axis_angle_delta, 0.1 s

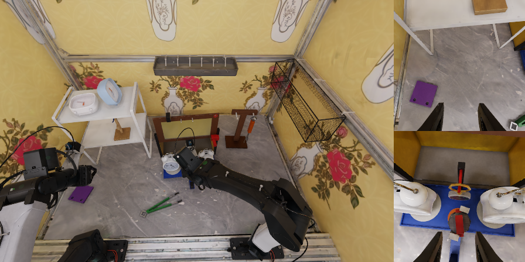R 313 -49 123, 62 13 -77, 20 -98 -1, 39. L 236 345 215, 62 0 -78, 2 -100 1, 44. Camera -63 -63 801, 65 -2 -76, -2 -100 1

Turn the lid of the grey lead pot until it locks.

right position: 1.1 0.7 -2.8; rotation: -0.08 0.15 0.99 6.3; gripper: 4.1
left rotation: 0.23 -0.97 -0.03 0.1; gripper: 4.4
